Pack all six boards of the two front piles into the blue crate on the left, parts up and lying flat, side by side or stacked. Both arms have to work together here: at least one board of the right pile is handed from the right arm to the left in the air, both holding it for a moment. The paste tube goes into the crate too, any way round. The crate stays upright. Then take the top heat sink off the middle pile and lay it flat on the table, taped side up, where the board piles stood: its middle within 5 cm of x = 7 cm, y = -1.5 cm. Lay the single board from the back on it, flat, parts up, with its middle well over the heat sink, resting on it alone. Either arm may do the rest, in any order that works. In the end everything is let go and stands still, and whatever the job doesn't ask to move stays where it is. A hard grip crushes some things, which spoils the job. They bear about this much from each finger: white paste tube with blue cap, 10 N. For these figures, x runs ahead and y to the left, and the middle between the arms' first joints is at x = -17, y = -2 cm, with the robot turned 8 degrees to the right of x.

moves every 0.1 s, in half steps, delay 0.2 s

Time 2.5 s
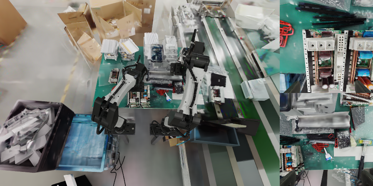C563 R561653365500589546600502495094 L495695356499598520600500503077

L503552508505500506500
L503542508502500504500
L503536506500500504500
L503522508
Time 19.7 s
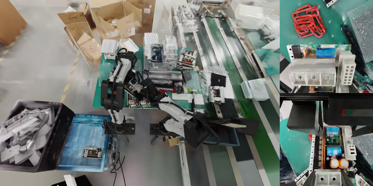C563 R491694356437559550562500578058 L481696371493600501562503579051

R501510494
R501510494
R501510494
R526506474492500495500 L481492488500498498490
R550504452485500489500 L462486475
R590488444481512488500 L421496447502492498490
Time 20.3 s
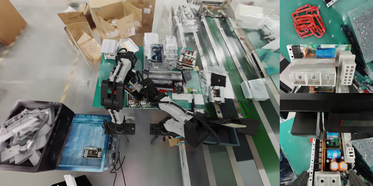C563 R491693356436558550562501578059 L481696371493600501562503579051

R613480442477524486500 L385504422504492498490
R633480464473542484511 L365508405506490497490
R641488480466554483511 L364510409508494499490
R645500487460562481513 L374518411508496499490
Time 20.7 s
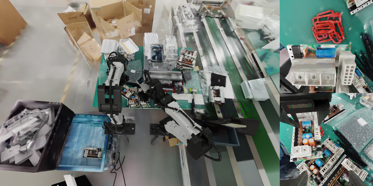C563 R506685352443559557572502569064 L464698360494600498553504585051

R645506487458564482507 L379524404508498499490
R645504487460568483511 L389526395508498499490
R647504487460570483507 L396528389508500501490
R645506487459568486511 L407530380508502503490
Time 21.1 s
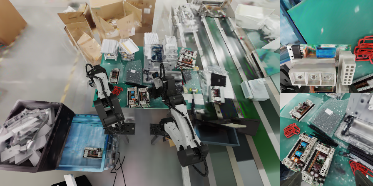C563 R532677355471568567593504536081 L440703340497600498539503592051

R645504485459568488507 L417532375508502503490
R645500483465566489508 L428532366506502505490
R645496481471562490500 L434534363507502507490
R650494475477560494500 L442534359505502508490
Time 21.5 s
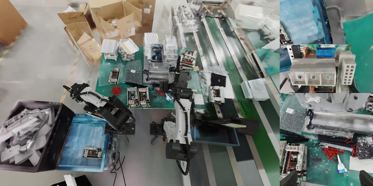C563 R552674358496577564600503503091 L427708319499600498528502596051

R654494471482558498500 L441536357505502508490
R654494467484554499500 L443540354503500506490
R650494465486552501500 L445546352500498504490
R641494464488548501500 L439546351499494508490
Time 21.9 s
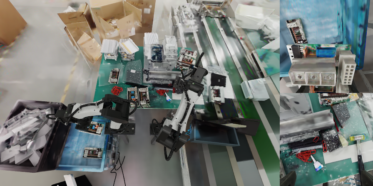C563 R580671357519580557594502466094 L419714293500600499515501599051

R634492466490548503500 L425542348497490512490
R614496472490540503500 L414562359494492519490
R598498477492536503500 L415586371490496523490
R571500482492528501500 L437616417492502519490
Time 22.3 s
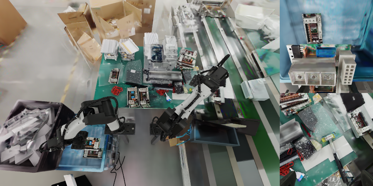C563 R604668352533582547580502440094 L413726267503600500502500600051

R553500485494522501500 L452632452492504519490
R531502489494514501500 L466632477493506515490
R519506490494510501500 L485634491497506510490
R511508491494506501500 L492614495497504508490
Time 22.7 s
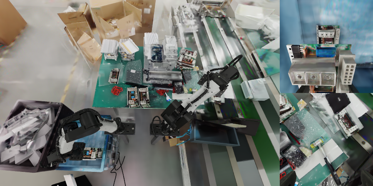C563 R611667351537582544575502434094 L409745261501600499501501600051

R509508493494506501500 L492596497497504508490
R509508493494506501500 L494568497499502506490
R509508493494506501500 L496552498
R507508493494506501500 L498530500
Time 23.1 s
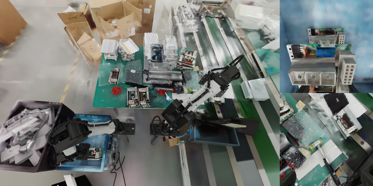C563 R612667351537582544575502433094 L410762262502600500502500600051

R506506495 L498514498
R502502496 L500506500
L504506504
L506506505
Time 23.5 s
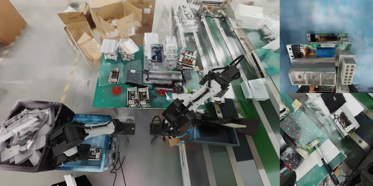C563 R613668350538583541573500431094 L409765261500600499502501600051

R496502498 L508506505
R496504500 L508504505
R496504500 L506504503
R496504500 L502502502
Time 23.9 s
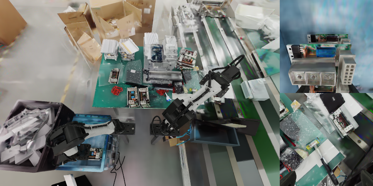C563 R613668350539583541573500431094 L410765262500600499503501600051

R496504498
R496504498
R496504498
R496504498
R496504498 L500508500
R496502498 L498516498
R496502498 L500520498
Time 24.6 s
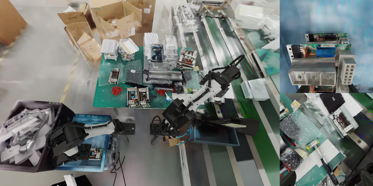C563 R613668350539583541573500431094 L410766262499600500503500600051

L498520498
L492510495498500502518
L490502495498500502518
L490498495498500502516
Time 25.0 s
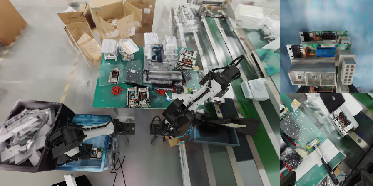C563 R613668350538583541573500431094 L411769262501600501503499600051

L490498495
L490498495
L490498495
L500470500502500498500
L508442505503500494500
L523400508505502492500
L533362507505502492500
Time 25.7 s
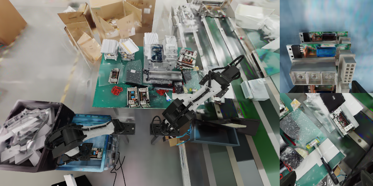C563 R613668350538583540573500431094 L412767263502600501503499600067

L545342510505502492500
L568344522509504485500
L567348536513518485500
L558346543515530487500
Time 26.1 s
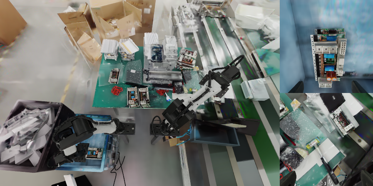C563 R613668350538583540573500431094 L410746260497600498503502600067

L549364578513542493500
L540380609512548499500
L551412646512550497505
L563440669514548495505
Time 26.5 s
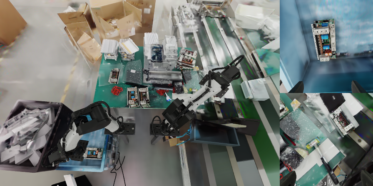C563 R613668350538583540573500431094 L414725266495600499519501598067

L577462674513542489500
L577466666511534489500
L570466661509528493500
L567466653507524493500
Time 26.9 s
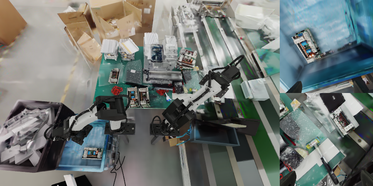C563 R613668350538583540573500431094 L418716292493600504549500587072

L575468646505524494500
L580468640505526494500
L589462629504526498505
L593454620504528502505
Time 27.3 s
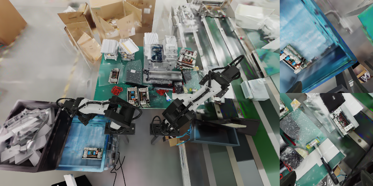C563 R613668350538583540573500431094 L429712322496599509572497569073

L603448605506526505500
L612448591507526507500
L624452570507524509500
L630454559507524509500
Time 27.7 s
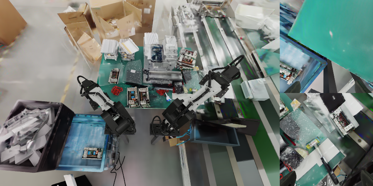C563 R613668350538583540573500431094 L445707340498599514586495550076

L635456547507524511500
L634456541507524511500
L630460537507524509500
L622468538507524509500
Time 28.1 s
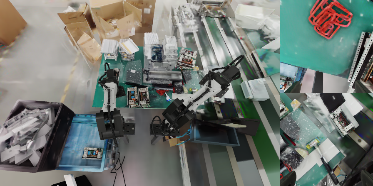C563 R613668350538583540573500431094 L470702351500598518597495525076

L601484533507520509500
L585496535509516507500
L544508524509506507500
L518514521510498505500
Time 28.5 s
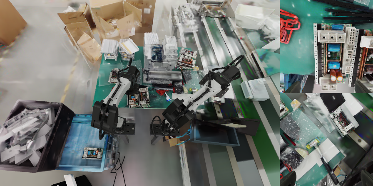C563 R613668350538583540573500431094 L490702354501599516600498506076

L504504518512494505500
L499502512510496505500
L497502506506496505500
L494504503505496506500
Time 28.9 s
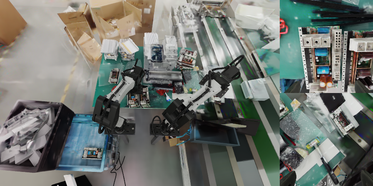C563 R613668350538583540573500431094 L493703356501598518600498505076

L494504503505498506500
L494502503505498506500
L496502502504498504500
hold
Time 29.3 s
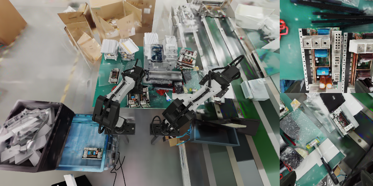C563 R613668350538583540573500431094 L493703357500598518600499506076

hold
hold
hold
hold
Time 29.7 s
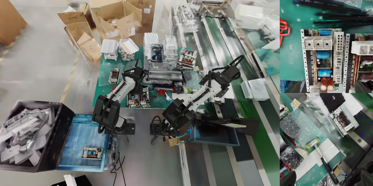C563 R613668350538583540573500431094 L493704357499598519600500506076

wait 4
L503522506504500498500
L505548514506500497500
L503560506502500500500
L500554504500498500500
L503534508
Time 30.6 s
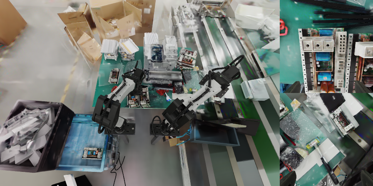C563 R613668350538583540573500431094 L492709356499598520600500506076

L503522508
L503512508
L501510506
L498512502
